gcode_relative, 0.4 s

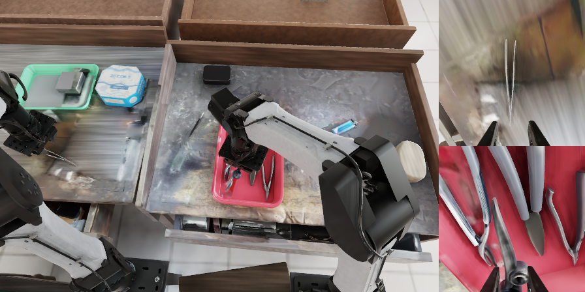R 282 -17 44, -1 0 -100, -36 -93 0, 28. L 287 492 81, 5 15 -99, 95 -30 0, 31. Camera 10 0 704, 44 6 -90, 8 -100 -3

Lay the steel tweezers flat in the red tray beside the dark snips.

T1 G91 G1 X-0.3 Y-0.3 Z-0.4 A0.0 B0.0 C0.0 S15.6
T2 G91 G1 X0.0 Y0.0 Z0.0 A-0.1 B0.1 C0.0 S30.3
